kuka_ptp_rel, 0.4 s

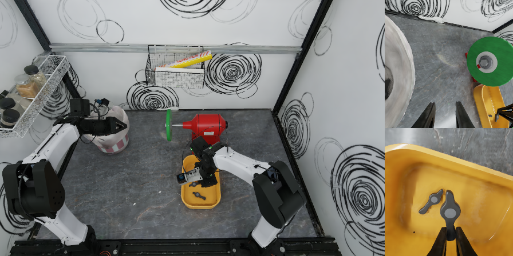R joints 34 95 63 -50 -8 -70, 246 -102 81, 3 19 -98, 96 26 8, 13. L joints 5 98 81 -35 38 -4, 439 236 217, 53 -58 -62, -26 -81 54, 26. Camera -133 -55 883, 64 -1 -76, -1 -100 1

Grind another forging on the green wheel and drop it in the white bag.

R: PTP_REL {A1 0.53, A2 2.76, A3 4.55, A4 5.29, A5 0.73, A6 3.79}
R: GRIP(0.0)
L: PTP_REL {A1 -1.33, A2 -0.53, A3 -4.95, A4 4.18, A5 5.43, A6 -1.16}
L: GRIP(27.4)
